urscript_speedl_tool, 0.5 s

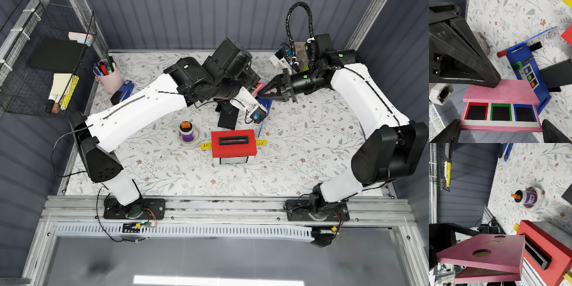R 133 574 472, -89 45 2, 44 87 24, 0. L 80 546 465, 50 69 51, -61 71 -36, 77. Camera 840, -1 88 47, 100 1 0

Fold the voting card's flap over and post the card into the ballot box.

speedl(in_tool([0.002, 0.000, 0.001, 0.00, 0.00, -0.01]), a=5) # right
rq_move(255) # right
speedl(in_tool([0.001, 0.000, 0.000, 0.00, 0.00, 0.00]), a=5) # left
rq_move(153) # left
